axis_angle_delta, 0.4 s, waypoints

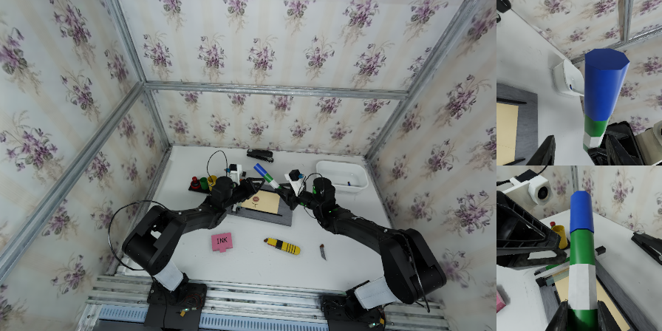R 360 -40 189, 54 79 -28, 81 -58 -7, 24. L 373 39 201, 63 -76 -14, -20 -34 92, 46. Camera -127 58 889, 65 4 -76, 7 -100 1

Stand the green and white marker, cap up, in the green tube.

right position: 0.7 -0.5 -1.9; rotation: -0.09 -0.19 -0.98 2.7; gripper: 1.3
left gripper: 4.6
